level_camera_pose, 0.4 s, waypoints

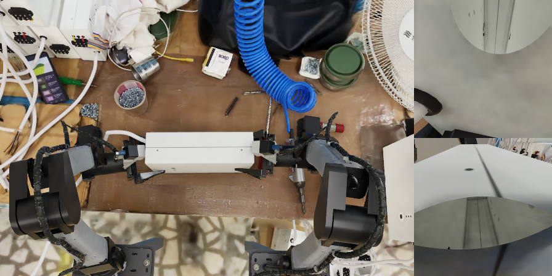R 88 869 175, -97 22 10, 10 -2 100, 80. L -132 898 173, 96 21 17, 18 2 -98, 82. Camera 953, 0 97 24, 100 0 0
R522717294403522510510498600080 L467724293596521517518502402082

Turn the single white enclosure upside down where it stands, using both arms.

R522717294403521510510498600076 L466725293596523518519501402093
